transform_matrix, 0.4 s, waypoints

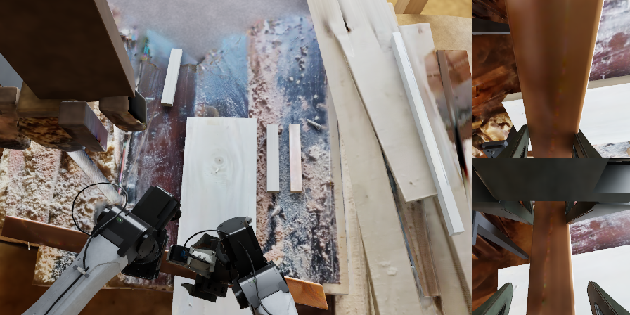R 225 -2 146, 12 72 -68, 98 -18 -1, 77. L 238 82 147, -2 0 -100, 98 -18 -2, 41. Camera 91 -101 1076, 38 1 -92, 3 -100 0
right matrix: 0.126 0.984 0.124 0.225 0.666 -0.176 0.725 -0.002 0.735 -0.008 -0.678 0.146; gripper: 0.077
left matrix: 0.179 0.984 -0.023 0.238 0.984 -0.179 0.000 0.082 -0.004 -0.023 -1.000 0.147; gripper: 0.041

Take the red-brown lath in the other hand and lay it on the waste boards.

right matrix: 0.125 0.985 0.123 0.223 0.665 -0.175 0.726 -0.002 0.736 -0.008 -0.677 0.139; gripper: 0.073
left gripper: 0.000
